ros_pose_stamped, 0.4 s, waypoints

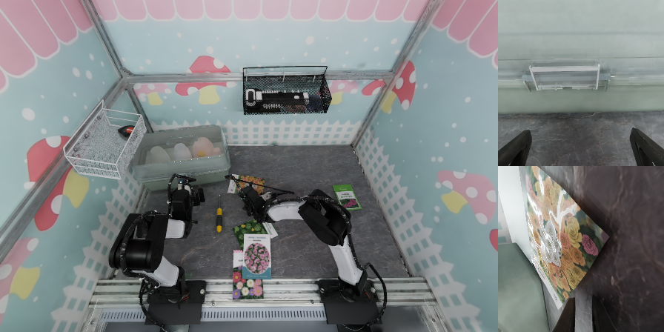R 381 52 17, 70 23 -68, -64 -22 -73, 16. L 387 319 91, 92 16 -36, 16 -99 -1, 96. Camera -123 55 881, 63 -1 -78, -1 -100 1
right_pose: {position: {x: 0.3812, y: 0.0521, z: 0.0170}, orientation: {x: -0.745, y: 0.534, z: -0.235, w: 0.325}}
right_gripper: {position: 0.0159}
left_pose: {position: {x: 0.3874, y: 0.3189, z: 0.0914}, orientation: {x: -0.823, y: -0.063, z: -0.562, w: 0.051}}
left_gripper: {position: 0.0958}

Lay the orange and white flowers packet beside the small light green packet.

right_pose: {position: {x: 0.4133, y: 0.0316, z: 0.0102}, orientation: {x: -0.741, y: 0.540, z: -0.237, w: 0.319}}
right_gripper: {position: 0.0170}
left_pose: {position: {x: 0.3875, y: 0.3189, z: 0.0916}, orientation: {x: -0.823, y: -0.063, z: -0.562, w: 0.051}}
